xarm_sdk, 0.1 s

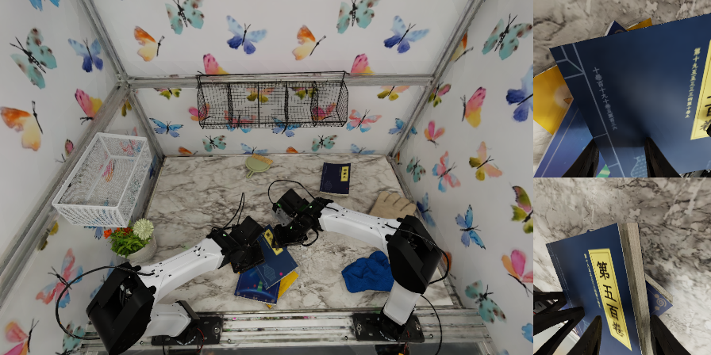R 241 16 89, -1 43 -90, 32 -85 -41, 43. L 189 98 71, 18 -31 -93, 30 -89 35, 42. Camera -122 64 878, 64 -1 -77, -2 -100 0
right.set_servo_cartesian([240.9, 15.9, 89.0, -155.4, -7.6, 16.9])
right.set_gripper_position(393)
left.set_servo_cartesian([188.8, 97.7, 71.0, 159.3, -3.6, 20.1])
left.set_gripper_position(383)

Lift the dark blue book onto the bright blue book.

right.set_servo_cartesian([224.8, 19.3, 79.3, -157.7, -7.9, 16.2])
right.set_gripper_position(384)
left.set_servo_cartesian([188.7, 111.4, 80.2, 157.9, -8.5, 24.8])
left.set_gripper_position(379)
